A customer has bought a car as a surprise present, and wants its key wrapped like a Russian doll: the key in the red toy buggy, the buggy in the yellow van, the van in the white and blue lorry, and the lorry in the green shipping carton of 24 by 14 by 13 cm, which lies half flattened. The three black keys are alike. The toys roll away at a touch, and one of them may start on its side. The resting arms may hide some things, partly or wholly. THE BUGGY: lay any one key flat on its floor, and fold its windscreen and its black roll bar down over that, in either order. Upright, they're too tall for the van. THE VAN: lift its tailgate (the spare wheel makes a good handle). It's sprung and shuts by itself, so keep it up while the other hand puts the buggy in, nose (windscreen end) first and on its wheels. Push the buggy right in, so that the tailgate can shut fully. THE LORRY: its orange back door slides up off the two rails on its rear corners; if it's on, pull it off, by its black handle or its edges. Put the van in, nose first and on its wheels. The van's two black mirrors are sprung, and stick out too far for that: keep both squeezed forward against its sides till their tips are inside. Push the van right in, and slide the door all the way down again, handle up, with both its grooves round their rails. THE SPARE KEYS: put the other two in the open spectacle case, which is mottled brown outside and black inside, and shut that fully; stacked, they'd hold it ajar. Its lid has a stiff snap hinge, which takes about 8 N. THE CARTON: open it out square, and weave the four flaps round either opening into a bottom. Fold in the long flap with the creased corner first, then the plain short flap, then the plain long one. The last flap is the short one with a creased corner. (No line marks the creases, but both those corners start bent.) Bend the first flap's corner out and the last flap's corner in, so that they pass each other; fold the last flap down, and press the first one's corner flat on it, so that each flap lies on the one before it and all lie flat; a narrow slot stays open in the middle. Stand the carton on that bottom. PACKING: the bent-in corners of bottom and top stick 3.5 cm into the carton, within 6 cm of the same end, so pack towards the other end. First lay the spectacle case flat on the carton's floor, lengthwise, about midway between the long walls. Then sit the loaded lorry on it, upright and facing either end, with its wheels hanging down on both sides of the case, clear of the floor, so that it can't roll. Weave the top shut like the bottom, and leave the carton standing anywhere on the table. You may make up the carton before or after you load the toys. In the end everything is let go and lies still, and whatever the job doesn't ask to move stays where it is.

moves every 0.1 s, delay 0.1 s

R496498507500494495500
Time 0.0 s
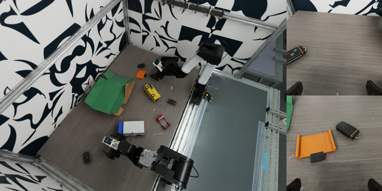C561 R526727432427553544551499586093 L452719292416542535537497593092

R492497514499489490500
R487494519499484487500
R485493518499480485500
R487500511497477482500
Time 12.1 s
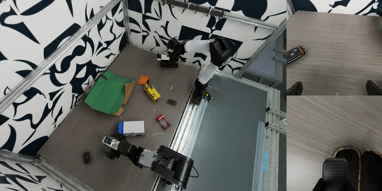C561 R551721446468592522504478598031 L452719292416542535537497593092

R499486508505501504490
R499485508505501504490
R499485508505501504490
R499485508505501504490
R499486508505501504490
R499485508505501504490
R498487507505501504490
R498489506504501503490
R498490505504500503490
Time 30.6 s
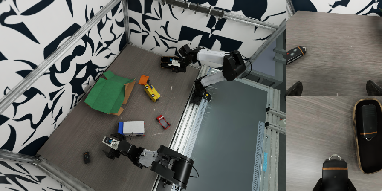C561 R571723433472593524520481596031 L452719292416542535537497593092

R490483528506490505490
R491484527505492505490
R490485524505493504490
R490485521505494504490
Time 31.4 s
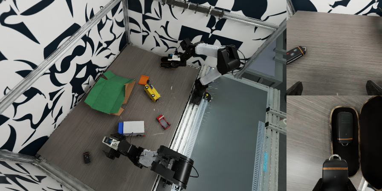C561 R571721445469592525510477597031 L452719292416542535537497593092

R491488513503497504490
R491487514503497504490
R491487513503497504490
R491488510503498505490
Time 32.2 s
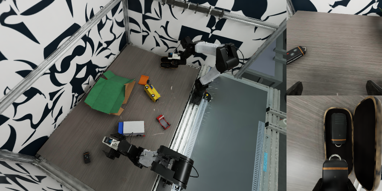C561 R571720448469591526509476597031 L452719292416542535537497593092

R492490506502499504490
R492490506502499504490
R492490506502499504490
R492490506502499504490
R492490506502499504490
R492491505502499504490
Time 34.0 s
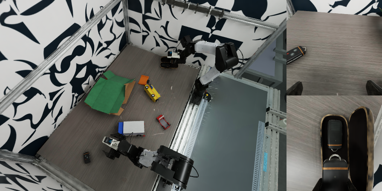C561 R569719450465590527507474596031 L452719292416542535537497593092

R501529504
R501528503
R500522503
R500518503
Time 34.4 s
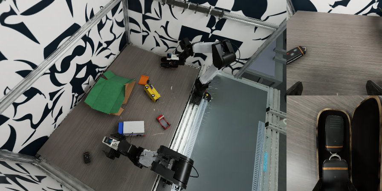C561 R569726452465590526506475597031 L452719292416542535537497593092

R500516502
R501515500
R502515498
R502514497
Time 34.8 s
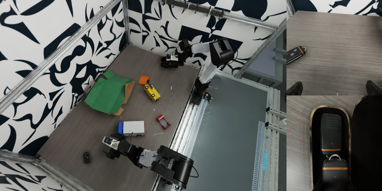C561 R568730455464589527506473596031 L452719292416542535537497593092

R502515497
R502515496
R502512495
R502509494
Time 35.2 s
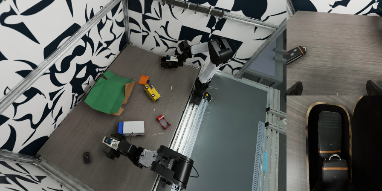C561 R568732455464589528506473596031 L452719292416542535537497593092

R503507494
R503507494
R503508493
R503508492
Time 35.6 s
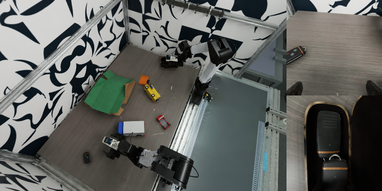C561 R568732456464589528506472596031 L452719292416542535537497593092

R502508492
R503508492497500499490
R503508492497500499490
R503508492497500499490
R503508492
R503508492
R502507493
R502505495
R501502497
R500501498
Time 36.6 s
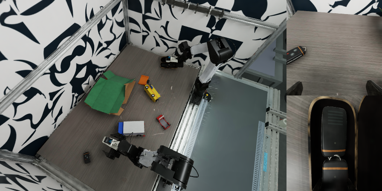C561 R569734455465590527506474596031 L452719292416542535537497593092

hold
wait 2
R500500499500500500514
R500500499500500500513
R500500499500500500510
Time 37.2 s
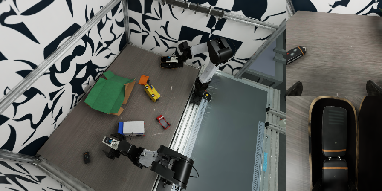C561 R569734455465590527506473596037 L452719292416542535537497593092

R501501496
R501502496
R501502496
R500485491
R499469486498499500500
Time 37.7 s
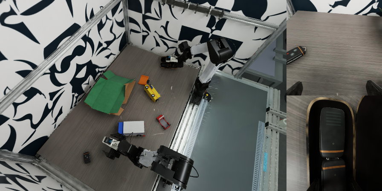C561 R569734455464589527506473596042 L452719292416542535537497593092

R499454483
R498445484
R501455492498501498540
R507468497495502495540
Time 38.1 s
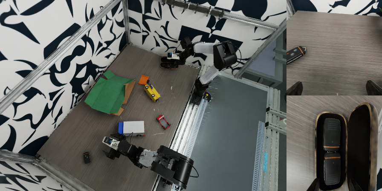C561 R569723453463589528505472596042 L452719292416542535537497593092

R511481501493503494531
R512486503494503493511
R512490503495502493506
R511490503497502494500
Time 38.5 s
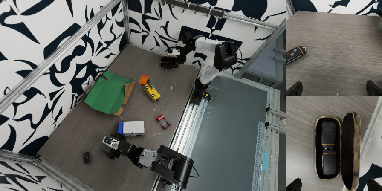C561 R569714453466591525506476597091 L452719292416542535537497593092

R509492503498501495500
R507494502499501496500
R505496502500501497500
R504496502501501497500
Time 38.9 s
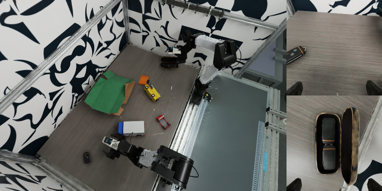C561 R571713453468592522506479597091 L452719292416542535537497593092

R504496503501501497500
R503496504
R503495504
R502495504
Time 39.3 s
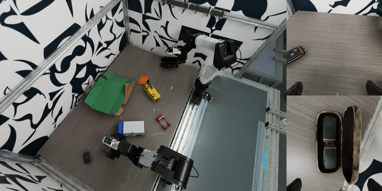C561 R571713453469593521506479598091 L452719292416542535537497593092

R502495504
R502494505
R502494505
R502494504
R502495504
R502495504
R502495504
R502495504
R502495504
R502495504
R501497503
